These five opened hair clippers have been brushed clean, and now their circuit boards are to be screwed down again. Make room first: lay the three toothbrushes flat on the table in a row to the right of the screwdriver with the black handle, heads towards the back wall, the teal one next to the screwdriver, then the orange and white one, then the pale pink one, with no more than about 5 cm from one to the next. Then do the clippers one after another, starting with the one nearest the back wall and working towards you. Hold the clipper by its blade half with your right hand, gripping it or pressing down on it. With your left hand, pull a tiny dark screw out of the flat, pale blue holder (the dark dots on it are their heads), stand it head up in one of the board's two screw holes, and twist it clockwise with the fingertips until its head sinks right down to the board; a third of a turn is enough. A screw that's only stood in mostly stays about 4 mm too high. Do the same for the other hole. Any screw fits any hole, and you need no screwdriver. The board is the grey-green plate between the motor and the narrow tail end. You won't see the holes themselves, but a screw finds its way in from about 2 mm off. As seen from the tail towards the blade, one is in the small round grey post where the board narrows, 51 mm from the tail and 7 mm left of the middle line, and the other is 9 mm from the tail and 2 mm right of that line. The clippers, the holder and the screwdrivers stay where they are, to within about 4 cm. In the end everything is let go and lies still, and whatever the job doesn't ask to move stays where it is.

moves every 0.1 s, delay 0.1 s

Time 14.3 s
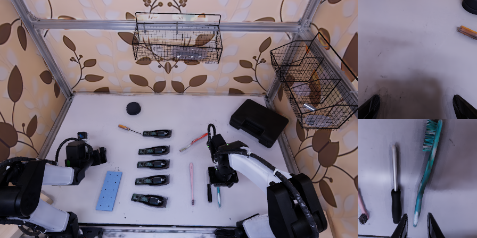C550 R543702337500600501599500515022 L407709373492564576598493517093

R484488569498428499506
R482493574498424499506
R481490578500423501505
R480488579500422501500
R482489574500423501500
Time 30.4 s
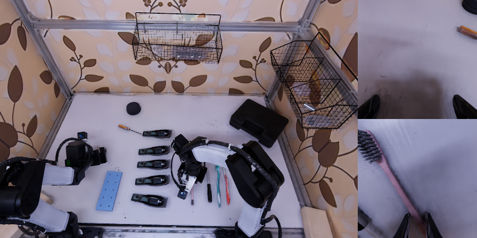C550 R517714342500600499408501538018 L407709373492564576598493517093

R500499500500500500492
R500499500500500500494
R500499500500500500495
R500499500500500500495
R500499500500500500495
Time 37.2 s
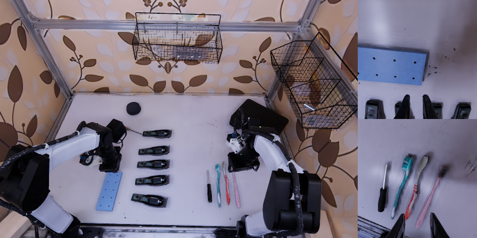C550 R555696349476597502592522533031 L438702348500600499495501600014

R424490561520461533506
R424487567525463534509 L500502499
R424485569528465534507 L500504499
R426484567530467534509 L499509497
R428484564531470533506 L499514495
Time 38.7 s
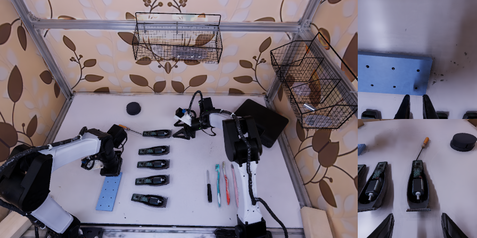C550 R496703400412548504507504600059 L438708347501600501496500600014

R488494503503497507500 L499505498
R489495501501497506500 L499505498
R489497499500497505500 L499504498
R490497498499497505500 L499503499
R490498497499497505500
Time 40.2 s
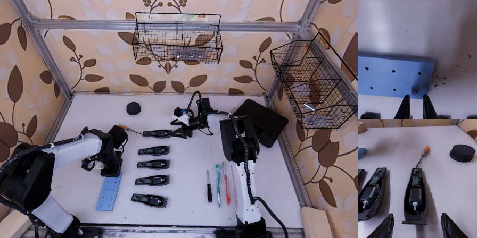C550 R493701401409542503504500600059 L438709346500600499495501600014

hold
hold
hold
hold
R499502500 L500502500
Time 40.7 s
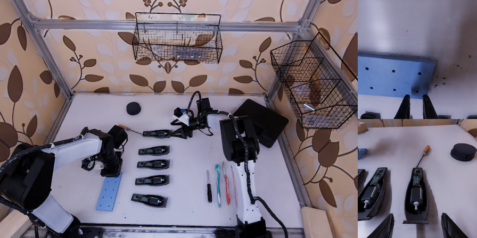C550 R493702401409542503504501600059 L438709346500600499495501600014

R497504500 L500504500
R493508499500501500500 L500505500
R491511498 L500505501
R490514498 L500504501
R494514497 L500502501
R496515498499503499500 L500502501
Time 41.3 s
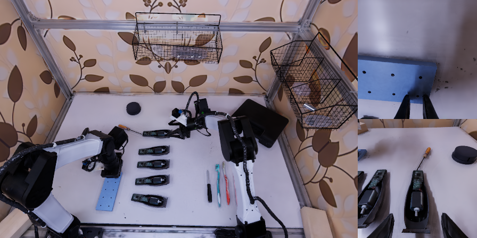C550 R490702401409541503503500600059 L438711346500600499495501600014

R497514499499503499500 L500502501
R496515499500503498500 L501502501
R496514500 L500502501
R497514499
R498515499
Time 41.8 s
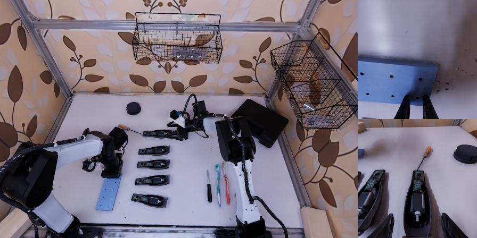C550 R488704401408540503504500600059 L438712346500600499495501600014

R500513499499502498500
R500512499499502498500
R501510499
R501509499
R501509499
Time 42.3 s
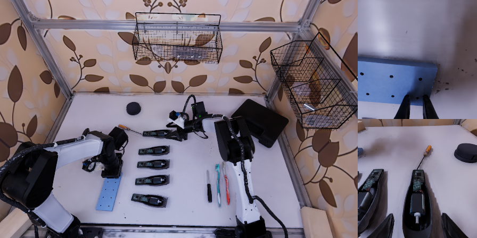C550 R487706401409540504504500600059 L438712346500600499495501600014

R501509499
R501508499
R501506499
R501503500
hold
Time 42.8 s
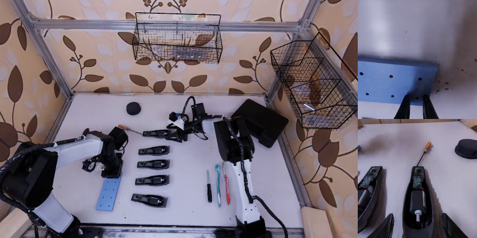C550 R488708400409542505505501600059 L438712346500600499495501600014

hold
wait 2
R500500500500500500495 L500501500500501500495
R500500500500500500495 L500501500500501500495
R500500500500500500490 L500500499500501500495
R500500500500500500490 L500500498499501500495
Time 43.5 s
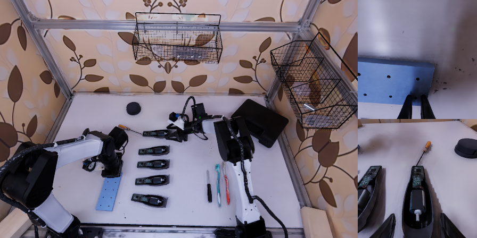C550 R488708400409542505506501600054 L438712347500600500496500600007

R500500500500500500490 L501500498499500500495
R500500500500500500490 L501500498499500500495
R500500500500500500490
R500500500500500500490
R500500500500500500495 L500500499499500500505
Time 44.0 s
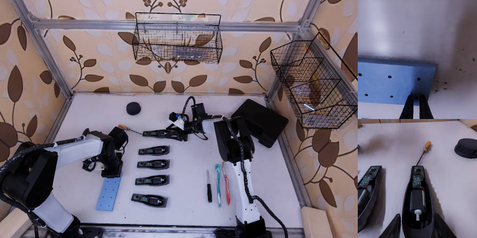C550 R488708400409542505506501600041 L438712347500600500496500600005

R500500500500500500495
R500500500500500500495 L500499499
R500500500500500500505 L500498499
L500495499
L500492499
L501479499500500499500
L501466499500501498500
L510458515502501496500
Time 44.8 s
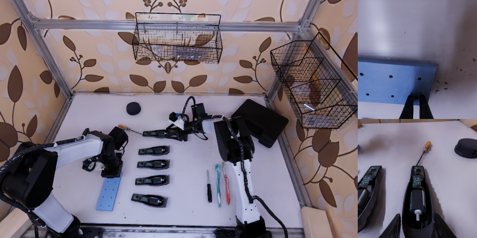C550 R488708400409542505506501600041 L438711346500600499496501600005

L519454531503502494500
L529466546503502493500
L533482551501502494500
L534493552499501495500
L535493553500502494500
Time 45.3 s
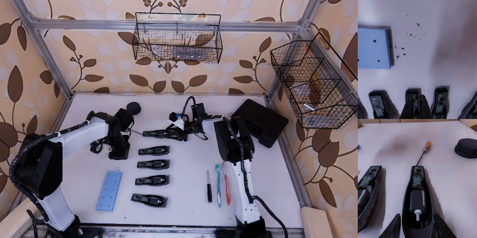C550 R488708400409542505506501600041 L446701364505600504498496600005

L537489555502502493500
L537487555502502493500
L537488554501502493500
L536490553501502494500
L531492544500502495500
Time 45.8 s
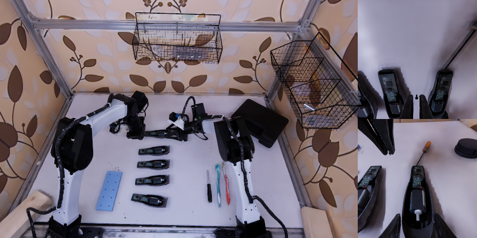C550 R488708400409542505506501600041 L460701391511599509499491600005

L527493536499502496500
L518499517496502497500
L512504503494502499500
L504505490493501500500
L503500490496501499500
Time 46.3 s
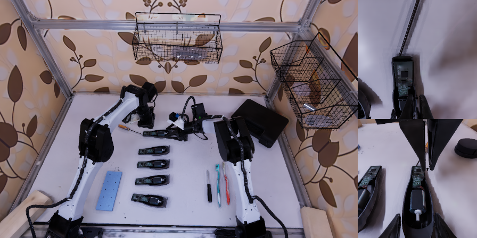C550 R488708400409542505506501600041 L468705406514599509499491600005

L504495492
L505493494
L506492497
L505492497
L505492497
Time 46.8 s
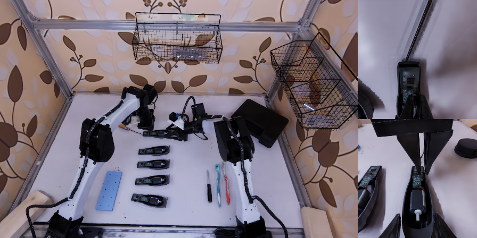C550 R488708400409542505506501600041 L468707404514599506500494600005

L505492497
L505492497
L505492497
L505492498
L504492498
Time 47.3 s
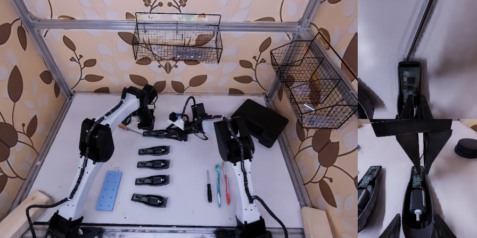C550 R488708400409542505506501600041 L468707404514599506500494600005

L503492499
L501493501
L500492502
L499492502
L499492502
L499493502
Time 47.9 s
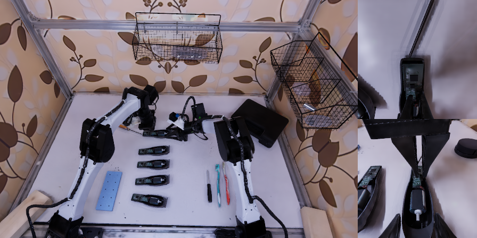C550 R488708400409542505506501600041 L469707403515599505501494600005

L499494502
L500496501
L500498501
hold
hold
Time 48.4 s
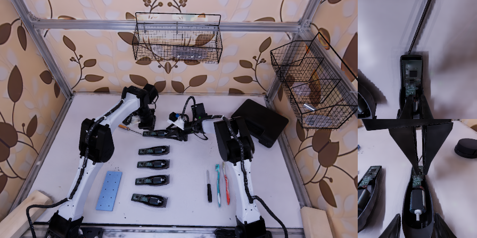C550 R488708400409542505506501600041 L469705403515599506501493600005

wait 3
L500502500
L501503499
L501505499
L501507499
L500510500
L500512500
L500510501
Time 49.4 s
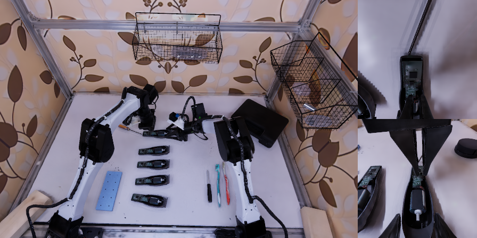C550 R488708400409542505506501600041 L469706403515599506501494600005

L500509501
L500506501
L499505500
L499505500
L499504500
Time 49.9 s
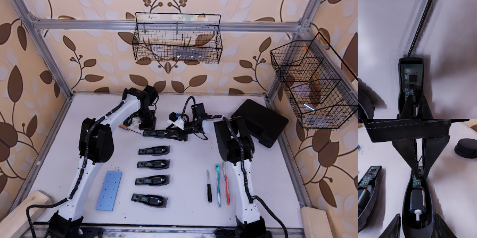C550 R488708400409542505506501600041 L470708403516598506501494600005

L499504500
L499504500
L499504500
L499504500
L499504500
L499504500
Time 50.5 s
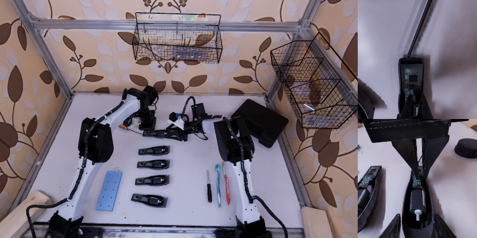C550 R488708400409542505506501600041 L470708403517598507501493600005

L499504500
L499504500
L499504500
L499504500
L499504500
L499504500503523503500
L500504500507547505500
L500505500510567506500
L500505501512577507500
L500506501513582507500
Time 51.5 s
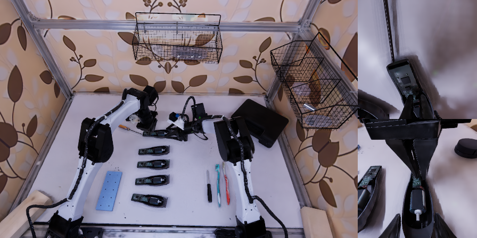C550 R488708400409542505506501600041 L470708403517598507540487591005

L500507501513584507500
L500507501513586508500
L500507501513586508500
L500506501514587508500
L500505501514587507500
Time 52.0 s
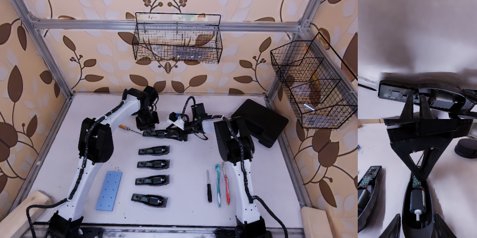C550 R488708400409542505506501600041 L470708403516598506598483514005

L500505501514587507500
L500505500513587508500
L500505500510565506500
L500505500506542504500
L500504501503524503500
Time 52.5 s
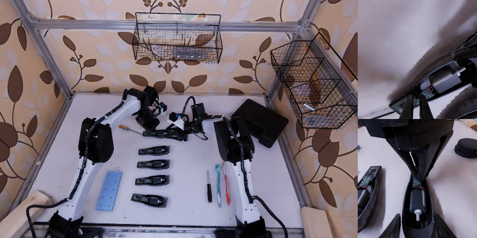C550 R488708400409542505506501600041 L470708403516599506571493430006

L500505500502514502500
L500505501501509501500
L500505501500506501500
L500505500500505501500
L500504500500503501500
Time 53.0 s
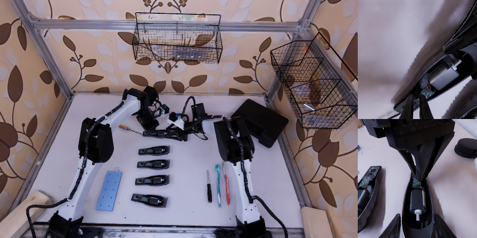C550 R488708400409542505506501600041 L470708403516599506560496420005

L500504501
L500504501
L500504501
L500504500
L500504499
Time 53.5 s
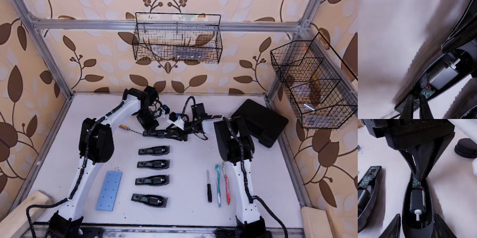C550 R488708400409542505506501600041 L470708403515599506558496419005

L499502499495475499500
L499499499492452497500
L499498499488432495500
L499495499487421494500
L498496499486415493500
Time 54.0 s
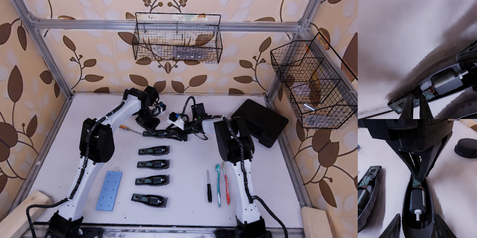C550 R488708400409542505506501600041 L470708403515599506584491446005

L499497499486412493500
L499497500486411493500
L499497499486410493500
L499497499486410493500
L499497499486409493500
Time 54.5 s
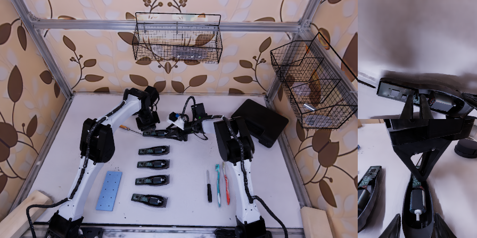C550 R488708400409542505506501600041 L470708403515599506589484542005

L499498499486409493500
L499500498485408493500
L499501498489431494500
L499500499493454496500
L499498499496474497500
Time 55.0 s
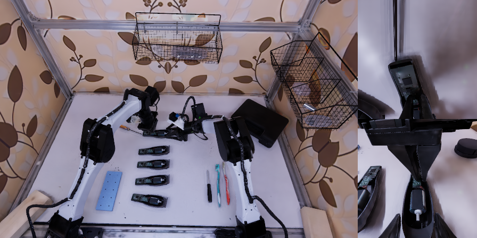C550 R488708401409542505506501600041 L470709403515599506524490597005

L498498498497484498500
L499498498498490499500
L499499498498492499500
L499499498499494499500
L499498499499495499500
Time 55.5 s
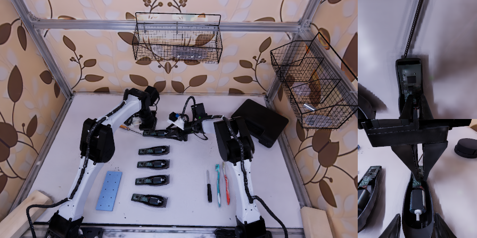C550 R488708401409542505506501600041 L470708403515599506506493600005

L499498498499495499500
L499500498502519501500
L500501499506542502500
L500502499510562504500
L500502499511573505500
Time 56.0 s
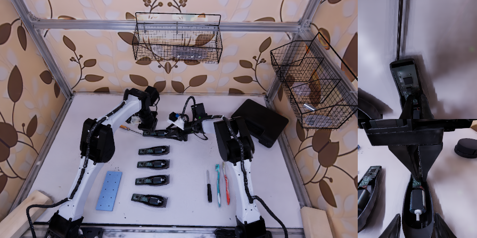C550 R488708401409542505506501600041 L470709403515599506528490596005

L500502499512578505500
L499502499512581506500
L500501498512582506500
L500501498513585506500
L500501499513585506500
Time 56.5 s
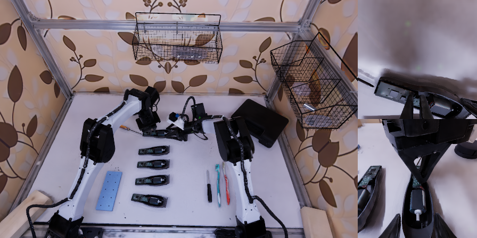C550 R487708401409542505506500600041 L470709403515599506593484532005

L500501499513585506500
L500501499513586506500
L501501499513586505500
L500501499509562503500
L501501499505539502500
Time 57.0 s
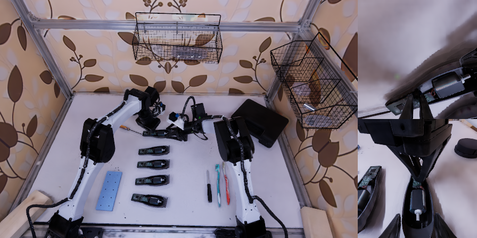C550 R487708400409542505506501600041 L470709403514599506578493437005

L502501498502521500500
L502501498501511499500
L501501498500506499500
L501501498500503499500
L501501498
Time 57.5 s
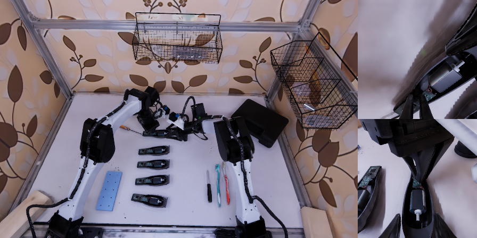C550 R487708400409542505506501600041 L470709403513599506559497420005

L501501498
L501501499
L501500499499498498514
L501500498499497498508
L501498497497492498500
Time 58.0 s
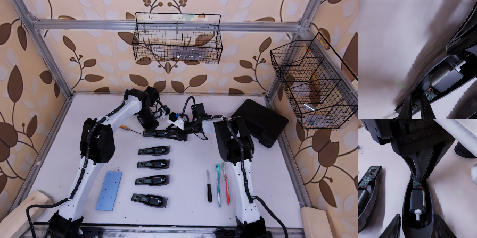C550 R487708400409542505506501600041 L470709404513599507558498419013

L502496495496487497500
L499486495494476497500
L498476495493467496500
L490471485492455496500
L483467474492447497500
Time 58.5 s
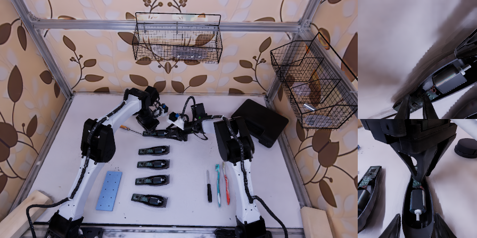C550 R487708400409542505506501600041 L469709403512599505572495431013

L471468458492437497500
L466466454495431497500
L462465455499424497500
L461465460502419498500
L459470460503416499500
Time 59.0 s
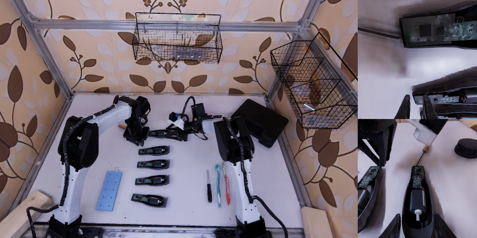C550 R487708400409542505506501600041 L456707380506600494600494495013

L459475457502415500500
L459478455502415501500
L458480453502414502500
L457483453503414503500
L457486452503414504500
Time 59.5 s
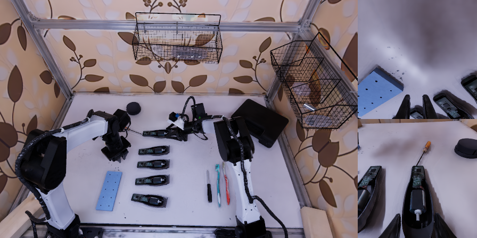C550 R487708400409542505506501600041 L440704358503600495562502578013

L469496468503426503500
L481506483503439503500
L492508497504459501500
L496505501504474500500
L497500502503484500500
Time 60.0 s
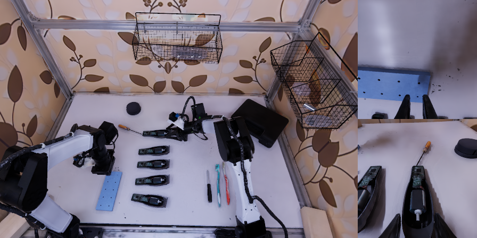C550 R487708400409542505506501600041 L430706346500600497497503600013

L498498501503488499500
L497498499502491500500
L497497498501492500500
L497495498501493500500
L497495497501494499500
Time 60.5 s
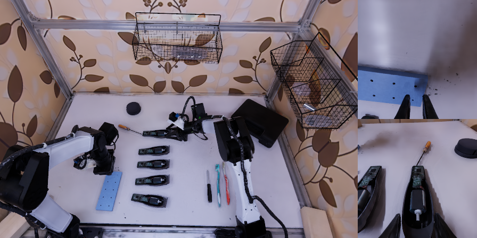C550 R487708400409542505506501600041 L431708348500600498490502599013

L497494497501494499500
L497494497501494499500
L497493497501495499500
L498494498501496499500
L499495497
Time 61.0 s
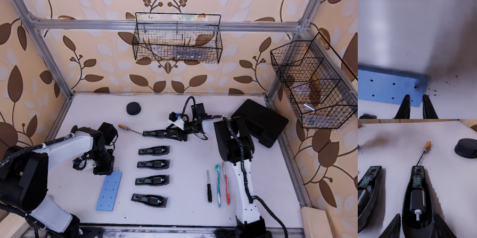C550 R487708400409542505506501600041 L430707348500600500486500599013

L499498496
L500500496
L500500498
hold
hold
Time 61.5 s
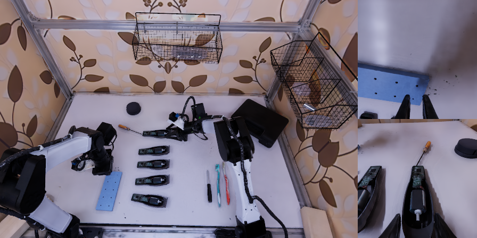C550 R487708400409542505506501600041 L429706347500600499484501599013

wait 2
L501502501
L501503501
L501507501
L501510501
L501509502
L501510503
L502511504
L502513503
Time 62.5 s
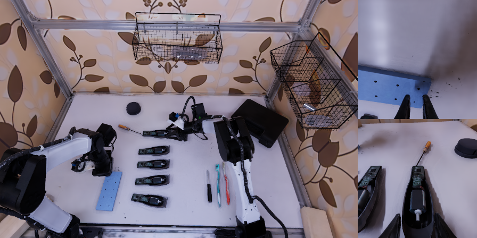C550 R487708400409542505506501600041 L429708346500600499484501599013

L502513503
L502512504
L502509504
L502507503
L501506503
